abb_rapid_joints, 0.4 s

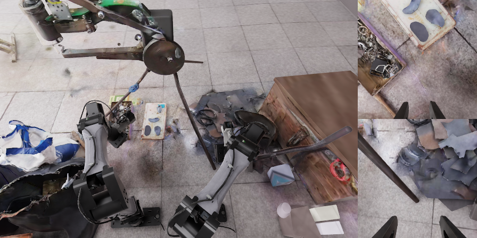R joints -42 64 59 -69 -19 -40, 202 -233 162, 41 9 -91, 4 -100 -8, 56. L joints 18 83 70 -61 18 60, 304 188 144, 33 -20 -92, -68 -73 -8, 28. Camera -108 -50 901, 55 -1 -84, -5 -100 -2
T_ROB_R: MoveAbsJ [-41.7,64.0,59.0,-69.3,-19.5,-40.1], vmax, fine, tool0;
T_ROB_R: g_MoveTo 56.1;
T_ROB_L: MoveAbsJ [18.4,83.4,69.6,-60.5,18.3,60.1], vmax, fine, tool0;
T_ROB_L: g_MoveTo 28.0;

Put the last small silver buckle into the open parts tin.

T_ROB_R: g_MoveTo 55.1;
T_ROB_L: MoveAbsJ [19.0,83.3,69.2,-60.0,20.6,60.1], vmax, fine, tool0;
T_ROB_L: g_MoveTo 27.5;
